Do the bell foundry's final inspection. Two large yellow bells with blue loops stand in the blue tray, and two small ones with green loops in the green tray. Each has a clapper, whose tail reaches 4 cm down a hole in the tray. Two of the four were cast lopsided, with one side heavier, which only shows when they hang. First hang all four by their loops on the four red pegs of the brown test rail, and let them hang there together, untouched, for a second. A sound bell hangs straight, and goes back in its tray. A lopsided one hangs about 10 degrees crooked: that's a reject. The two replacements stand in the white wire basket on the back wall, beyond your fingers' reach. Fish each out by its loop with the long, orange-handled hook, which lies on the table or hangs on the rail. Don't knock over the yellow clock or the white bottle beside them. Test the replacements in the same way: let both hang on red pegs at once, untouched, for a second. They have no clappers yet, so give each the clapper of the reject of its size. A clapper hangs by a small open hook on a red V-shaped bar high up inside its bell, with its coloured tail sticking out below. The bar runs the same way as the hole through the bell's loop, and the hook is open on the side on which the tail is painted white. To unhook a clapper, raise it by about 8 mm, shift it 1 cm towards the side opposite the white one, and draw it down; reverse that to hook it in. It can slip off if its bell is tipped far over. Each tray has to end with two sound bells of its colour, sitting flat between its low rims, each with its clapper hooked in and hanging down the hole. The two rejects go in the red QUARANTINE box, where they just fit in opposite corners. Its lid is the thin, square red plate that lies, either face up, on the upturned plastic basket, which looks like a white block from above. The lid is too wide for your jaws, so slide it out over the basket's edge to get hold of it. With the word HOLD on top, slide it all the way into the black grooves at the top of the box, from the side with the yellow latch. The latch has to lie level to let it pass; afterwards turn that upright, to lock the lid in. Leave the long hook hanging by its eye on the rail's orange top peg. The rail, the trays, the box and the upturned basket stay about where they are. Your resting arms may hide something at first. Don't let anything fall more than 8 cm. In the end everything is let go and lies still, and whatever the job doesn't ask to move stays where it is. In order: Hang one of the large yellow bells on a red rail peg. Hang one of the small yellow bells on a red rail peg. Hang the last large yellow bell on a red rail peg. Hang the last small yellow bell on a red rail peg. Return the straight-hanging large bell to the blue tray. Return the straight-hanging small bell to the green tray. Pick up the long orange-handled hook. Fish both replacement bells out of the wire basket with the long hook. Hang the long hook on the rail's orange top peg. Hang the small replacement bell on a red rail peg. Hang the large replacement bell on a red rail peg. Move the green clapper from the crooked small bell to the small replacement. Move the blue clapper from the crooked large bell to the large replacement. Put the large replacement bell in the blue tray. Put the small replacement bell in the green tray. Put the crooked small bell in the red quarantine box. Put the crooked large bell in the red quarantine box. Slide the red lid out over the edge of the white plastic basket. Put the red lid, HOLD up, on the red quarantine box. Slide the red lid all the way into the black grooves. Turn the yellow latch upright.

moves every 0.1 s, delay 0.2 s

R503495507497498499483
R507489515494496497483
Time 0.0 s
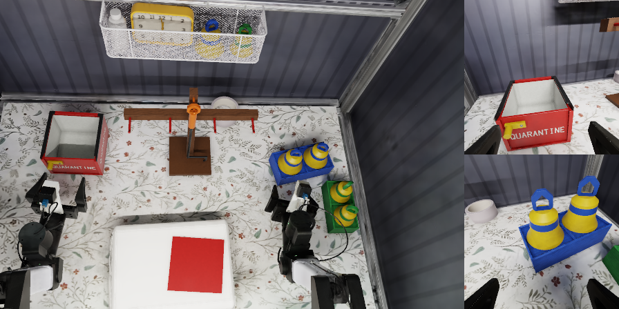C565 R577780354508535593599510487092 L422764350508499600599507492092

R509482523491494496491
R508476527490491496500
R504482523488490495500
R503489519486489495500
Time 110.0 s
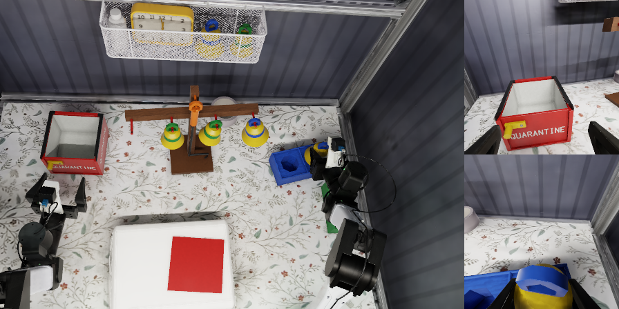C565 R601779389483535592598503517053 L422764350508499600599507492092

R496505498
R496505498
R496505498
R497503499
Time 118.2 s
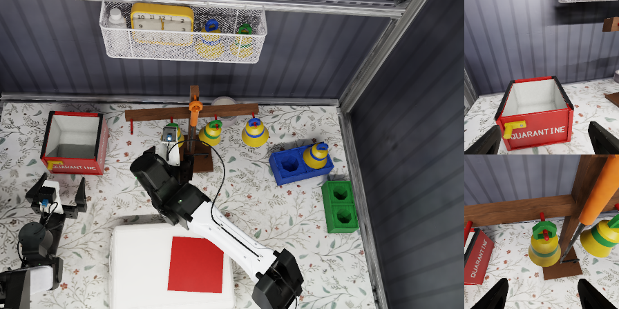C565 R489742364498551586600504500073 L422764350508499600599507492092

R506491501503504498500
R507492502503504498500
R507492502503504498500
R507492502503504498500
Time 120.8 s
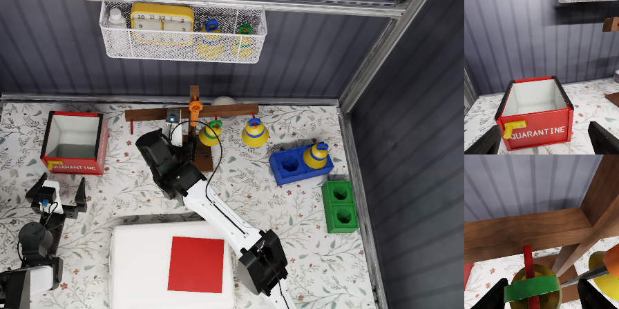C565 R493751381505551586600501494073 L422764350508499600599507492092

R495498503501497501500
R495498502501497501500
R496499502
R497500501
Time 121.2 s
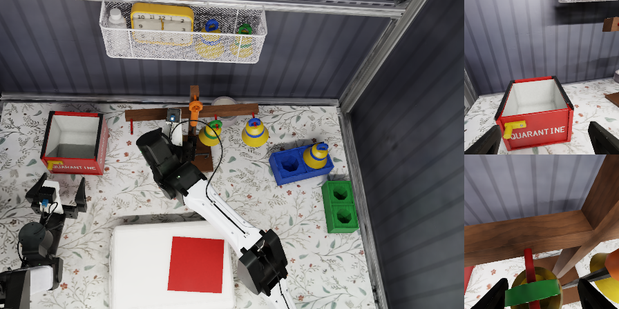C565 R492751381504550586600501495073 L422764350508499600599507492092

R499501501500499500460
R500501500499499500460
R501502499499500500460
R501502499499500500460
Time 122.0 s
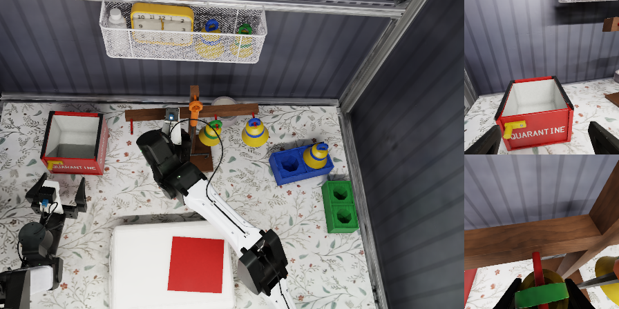C565 R491750382502550587600502497045 L422764350508499600599507492092

R501489499
R501485500
R501486501
R501489501
R501493500
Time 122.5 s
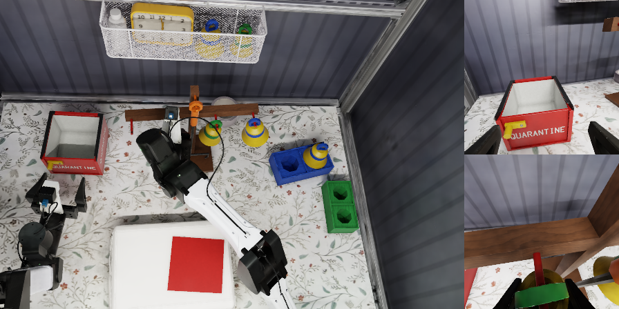C565 R491748381501551586600502498045 L422764350508499600599507492092

R501494501
R501493501
R500492502
R500493502
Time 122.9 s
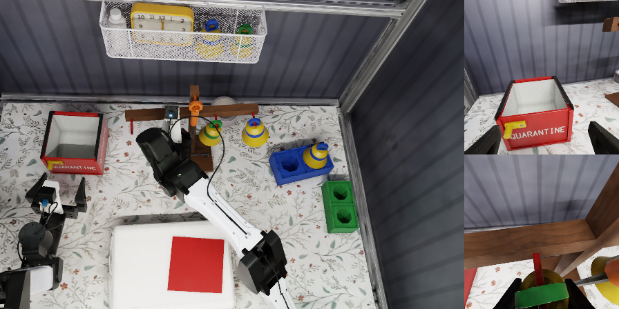C565 R491748381501552585600501498045 L422764350508499600599507492092

R501494502
R501497501
hold
hold
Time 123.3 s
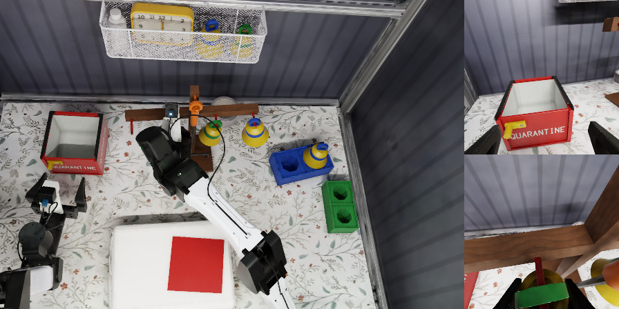C565 R491747381501551586600502498045 L422764350508499600599507492092

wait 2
R500499496
R499499493
R500499490
R502498488
R501496485
R500488484
R501484483503500502490
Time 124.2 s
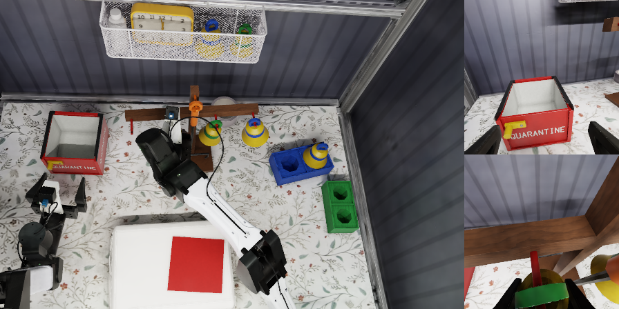C565 R491750380503552585600500497045 L422764350508499600599507492092

R501484483503499502490
R502485482
R502487482
R502488482
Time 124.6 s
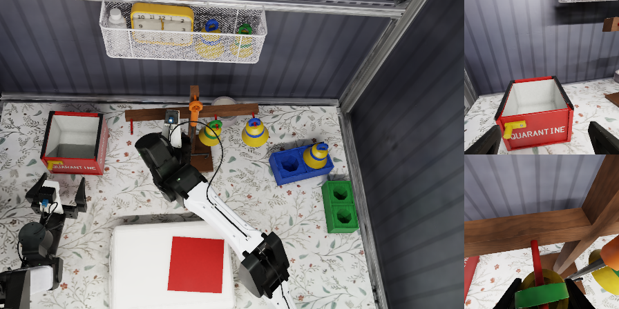C565 R491749378502551586600501497045 L422764350508499600599507492092

R501488483
R502487472
R503485461
R517483461503501502490
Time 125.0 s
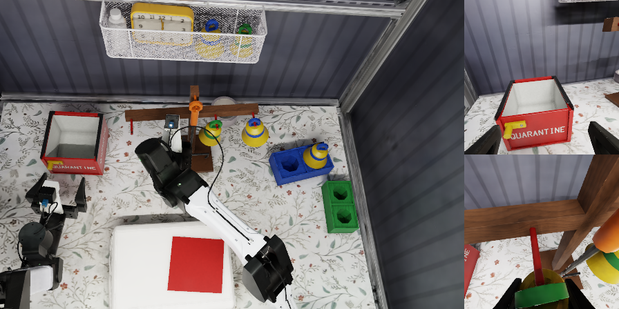C565 R492750374503552585600499497045 L422764350508499600599507492092

R530479470504501504490
R538480481505502504490
R543484490505502504490
R543488495505501504490
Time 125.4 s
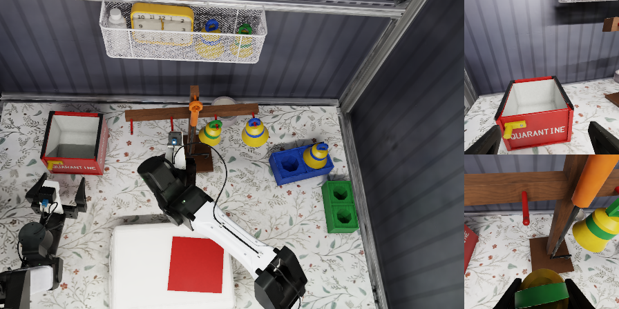C565 R499750363503553584600498498045 L422764350508499600599507492092

R543493495504499503490
R541493494503497503490
R538492494503496503490
R537491494504495504490
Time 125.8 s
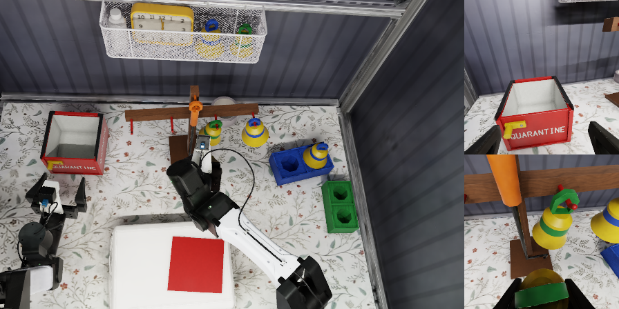C565 R515750363507552585600498493045 L422764350508499600599507492092

R536493494504495504490
R537495494503495503490
R535495494503494503490
R535496494503494503490
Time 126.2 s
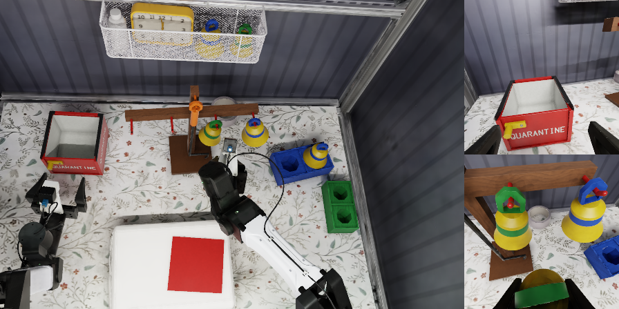C565 R530751362507552585600500492045 L422764350508499600599507492092

R535497493503494502490
R534497494503494502490
R533497494504493502490
R533497494504493502490
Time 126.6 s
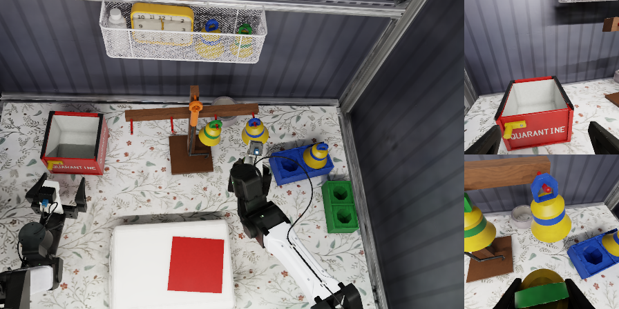C565 R546752362508552585600500491045 L422764350508499600599507492092

R533497494504492502490
R532497494504492502490
R531497494504492502490
R530498494504492501490
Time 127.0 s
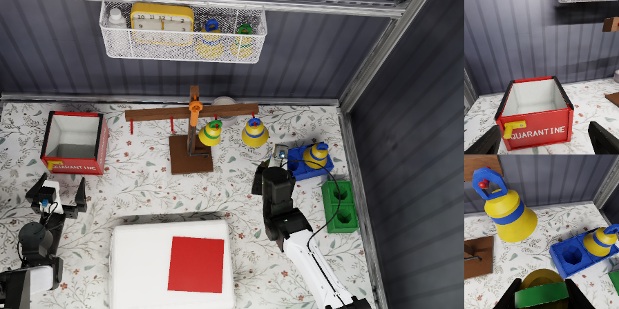C565 R561754361508552585600501490045 L422764350508499600599507492092

R529499495504491501490
R528501495504491501490
R528501495505491501490
R527502495505491501490
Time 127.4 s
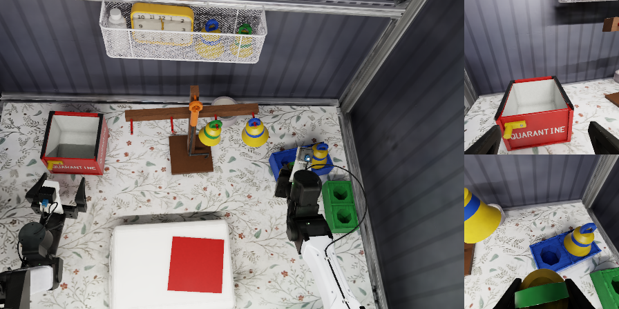C565 R577756361508553584599502489045 L422764350508499600599507492092

R527501496505491501490
R527501497506490500490
R526503498505490500490
R526509498504490500490
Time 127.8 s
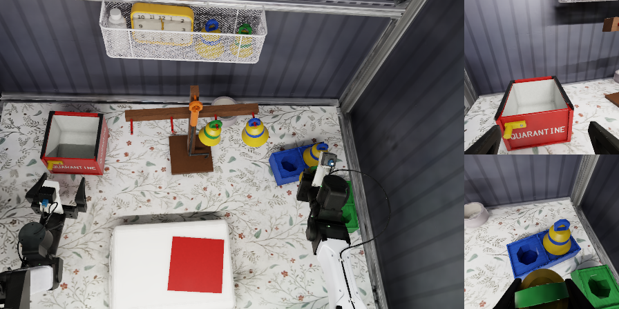C565 R592758359508552585599502489045 L422764350508499600599507492092

R525513499503490501490
R524512499503490500490
R520510499504490500490
R515505500505490500490
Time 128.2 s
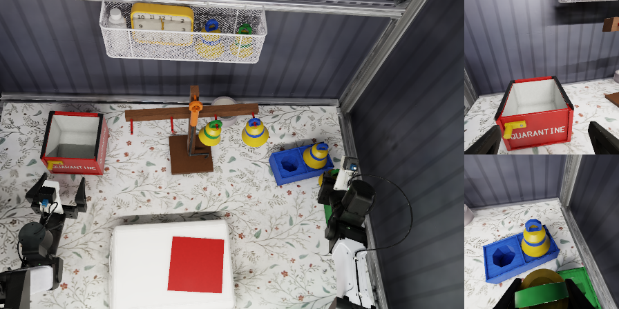C565 R606762359508552585599503489045 L422764350508499600599507492092

R510501502505490500490
R504497503505491499490
R501494505506491499490
R501491505506492499490
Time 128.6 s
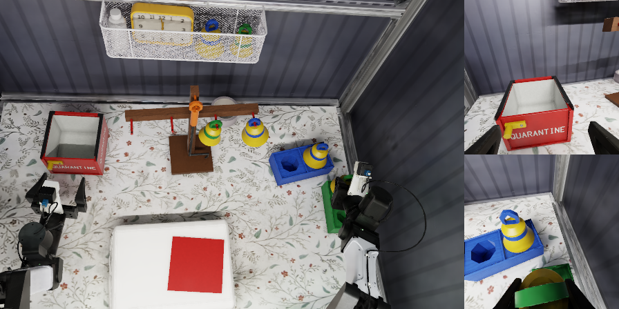C565 R615767357506553584599504490045 L422764350508499600599507492092

R501490506506493499490
R501490505506493499490
R500491505506493499490
R500492504505493499490
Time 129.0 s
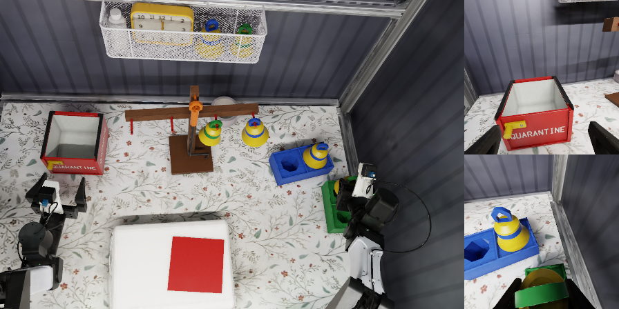C565 R617768358505553585600504492045 L422764350508499600599507492092

R500492504505494499490
R498491504505494499490
R495491504505494499490
R493491505505494499490
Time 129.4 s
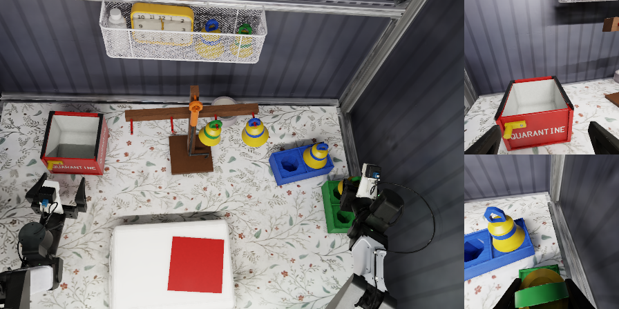C565 R620768358505552585600504492045 L422764350508499600599507492092

R492491505505494499490
R492491505505494499490
R492491504504494500490
R493493503504495500490
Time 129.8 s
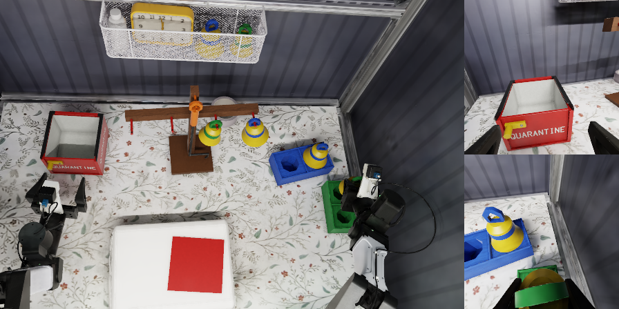C565 R620768358504551586600503493045 L422764350508499600599507492092

R495495502502497500490
R497496501
R499498500
hold
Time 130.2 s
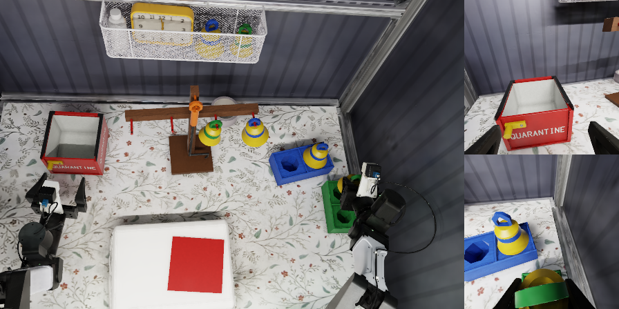C565 R619767359501549587600504497045 L422764350508499600599507492092

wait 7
R500505499
R500512499500499500490
R500522499
R499531499
R498534498
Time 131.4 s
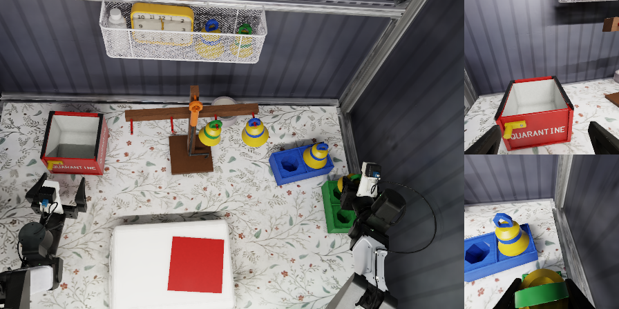C565 R619765360501547588600502498045 L422764350508499600599507492092

R497534497497499502490
R498528498
R498527498
R497526497
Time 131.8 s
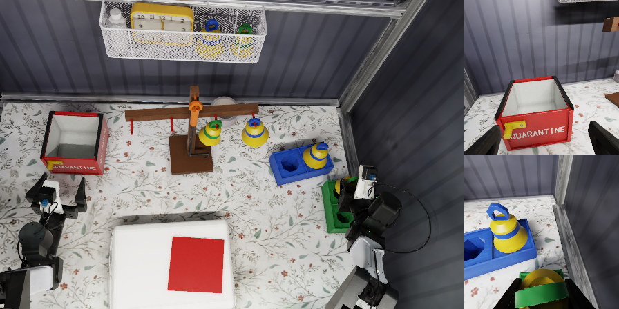C565 R619772360501548588600503498045 L422764350508499600599507492092

R497525496
R497523496
R497524496
R496524496498500502490
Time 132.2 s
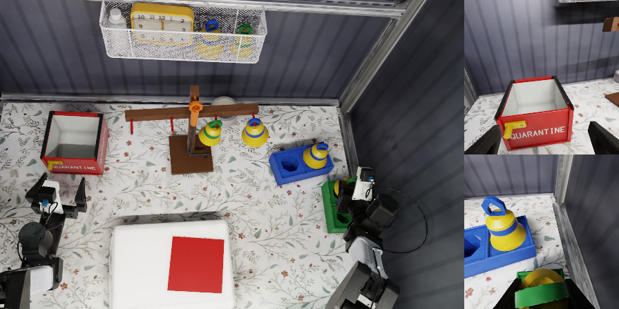C565 R619775360501547588600502498045 L422764350508499600599507492092

R496525495498500503490
R496524495498500502490
R497522496498500502490
R496520496497499503490
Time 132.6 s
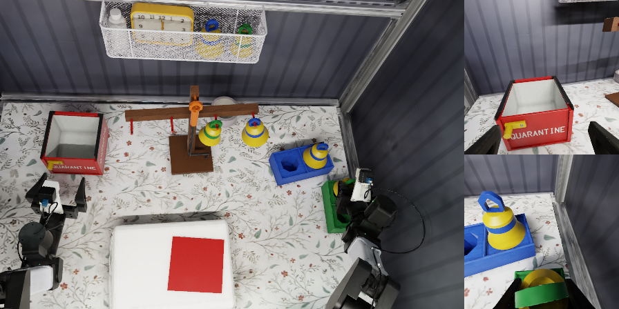C565 R619777360501547588600502498045 L422764350508499600599507492092

R496517496497499503490
R496517495497499503490
R496516495497500503490
R496516495497500503490
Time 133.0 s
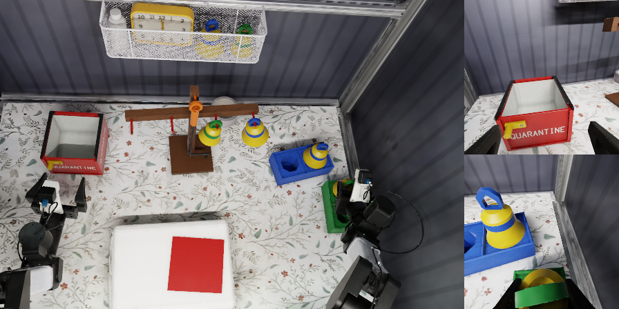C565 R619778360501547588600502498045 L422764350508499600599507492092

R496515495497500502490
R497511496
R499505499
R499502500
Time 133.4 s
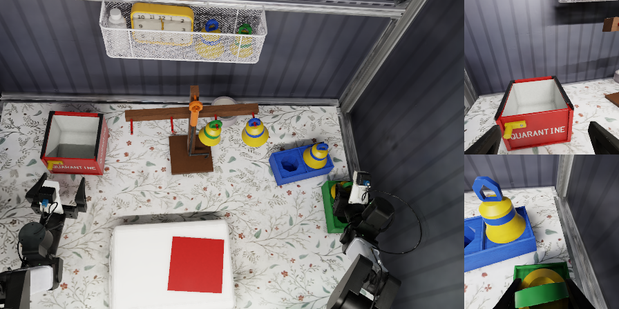C565 R618782359500549587600503498045 L422764350508499600599507492092

R499503499
R499503499
R500502499
R500503499
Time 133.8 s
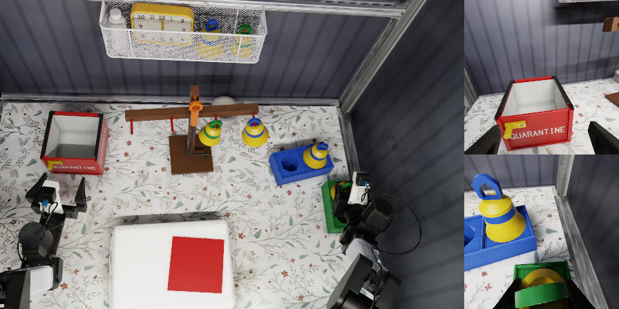C565 R618782359500548588600503498045 L422764350508499600599507492092

R500503499
R499502499
R499502499
R500502499
R500502499
R500502499
R500502499
R500502499
R500502499
R500502499
R500502499
R500502499499500501523
R500502499500500501523
R500502499500500501521
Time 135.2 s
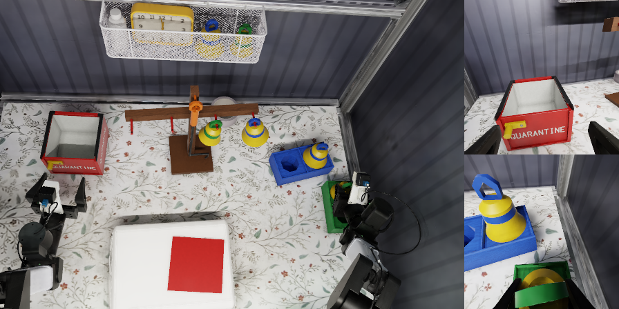C565 R618782359500548588600503498046 L422764350508499600599507492092

hold
R500496501
R500496501
R500496501
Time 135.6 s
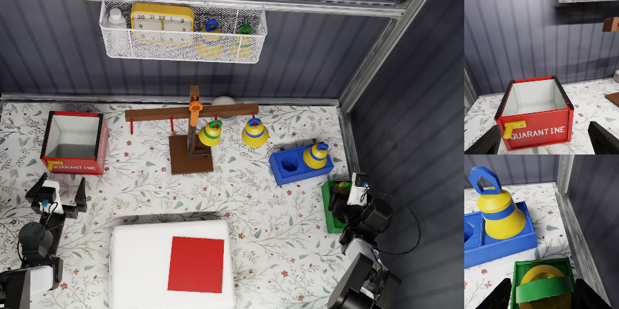C565 R618783358500550587600505498067 L422764350508499600599507492092

R499490491
R499485481
R499476470
R498469465502499498500
R496475474501497498500
R480477481501496499500
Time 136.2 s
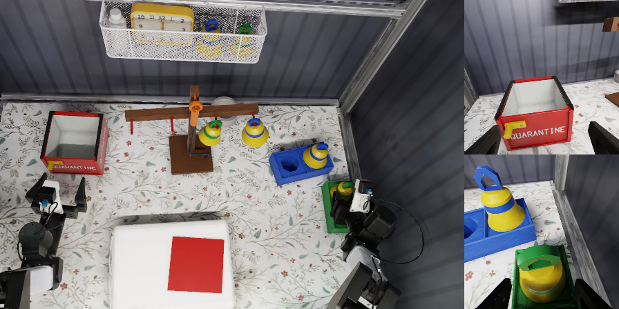C565 R620779350501549587600505495067 L422764350508499600599507492092

R465477485501495500500
R454476492502495500500
R454473501503496499500
R459477507503499500500
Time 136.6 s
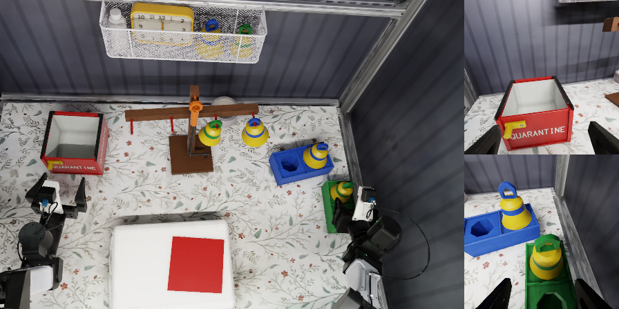C565 R612770344499546589600504499067 L422764350508499600599507492092

R476489504
R478489504500503501500
R477485505501504500500
R468479507503503499500
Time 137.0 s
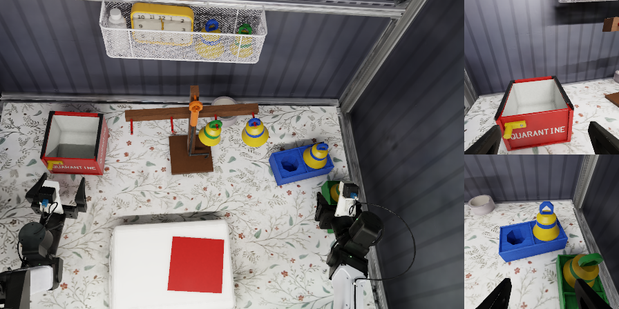C565 R600765346495543590600505504067 L422764350508499600599507492092

R478482505503503499500
R481482505503504499487
R479482506503505499487
R469476509504503499492
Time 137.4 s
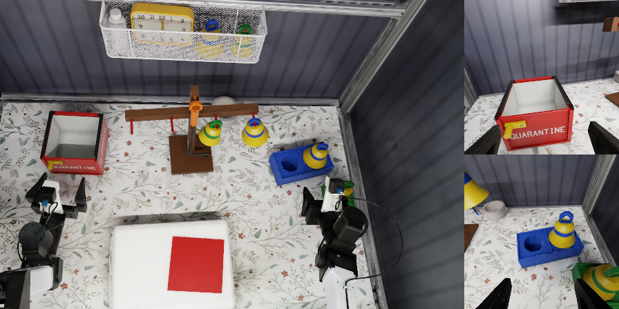C565 R590760348493541591600505506062 L422764350508499600599507492092

R479476507505503499500
R483472508506505499500
R481468510506505498500
R470462512508504498500
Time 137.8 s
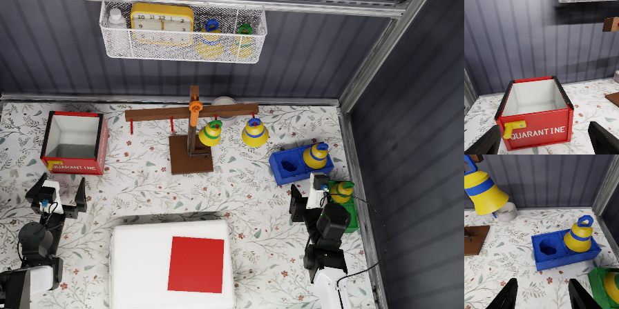C565 R580759349491541591600506508054 L422764350508499600599507492092

R480466510507504498500
R484467509507505499500
R482468509507505499500
R471464511508504499500
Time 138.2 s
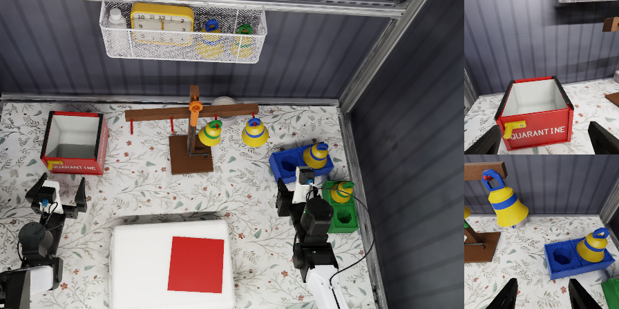C565 R569753352490538592599504509054 L422764350508499600599507492092

R479471509507504499500
R482472510506505499500
R481471511506506499500
R471465513507504500500
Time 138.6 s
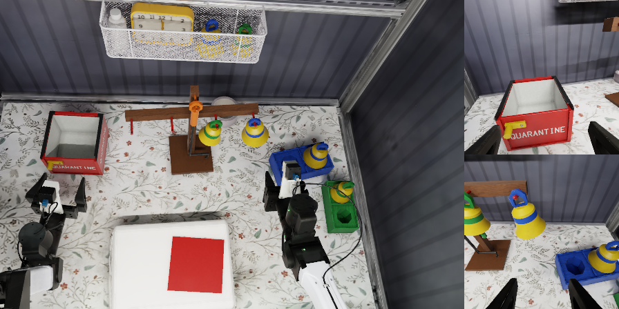C565 R560748354489534593599504511054 L422764350508499600599507492092

R479470510507504500500
R482472509506505500500
R479472510506505500500
R469466512507503500500
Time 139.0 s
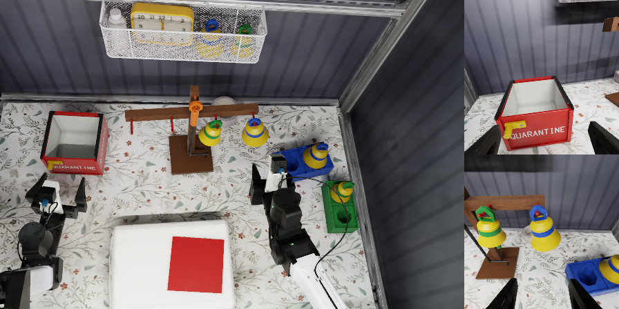C565 R550742356488531594599503511054 L422764350508499600599507492092

R479470509507504500500
R481470508507505500500
R479471509507505500500
R468466511507503500500
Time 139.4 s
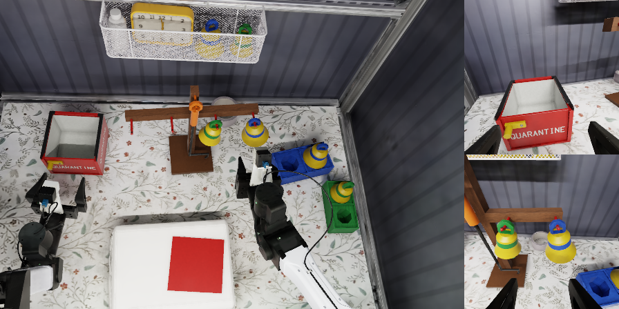C565 R540737358487528595599502513054 L422764350508499600599507492092

R478470508506503501500
R480470508507504501500
R478471508506505501500
R468468510507503500500
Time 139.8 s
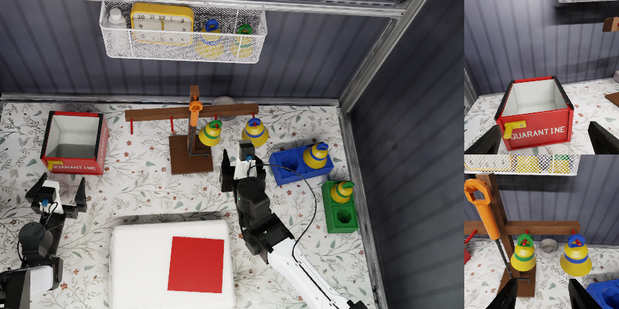C565 R530731361486524596599502514054 L422764350508499600599507492092

R477473507506503501500
R480473507506504500500
R482473507505504500500
R476472508506503500500
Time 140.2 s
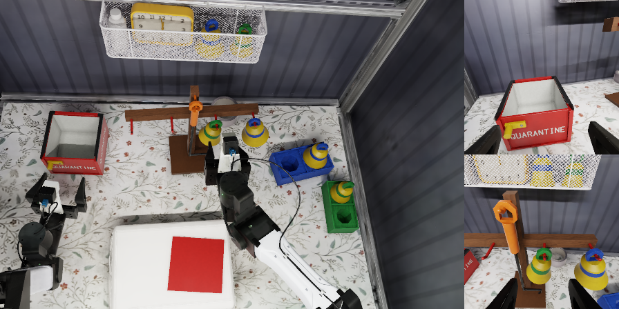C565 R521727363485521597599502515054 L422764350508499600599507492092

R478475505505503500500
R486480503504503499500
R490482503504503499500
R492482503504503499500
